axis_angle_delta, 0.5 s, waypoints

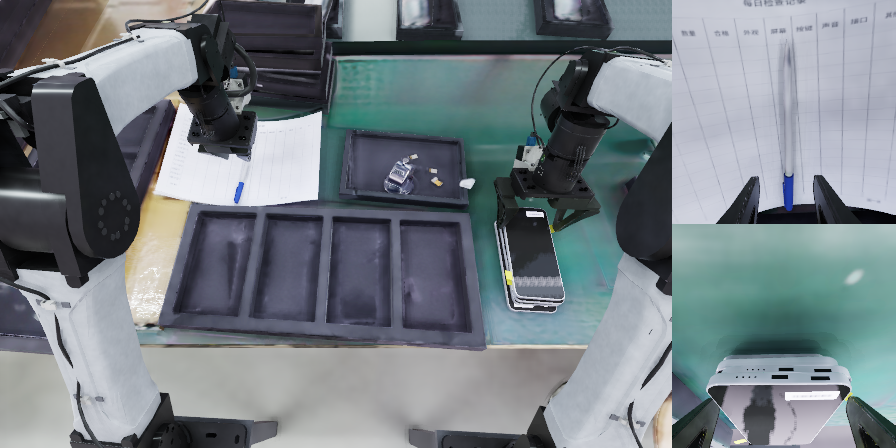R 351 -302 37, -31 1 -95, -1 -100 0, 92. L 462 210 59, 15 0 -99, -6 -100 -1, 39. Camera 54 2 572, 47 4 -88, 5 -100 -2

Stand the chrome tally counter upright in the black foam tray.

right position: 0.3 0.0 1.4; rotation: -0.07 -0.99 -0.12 0.6; gripper: 9.2
left position: 0.0 0.0 0.0; rotation: -0.46 -0.76 -0.46 0.1; gripper: 3.8
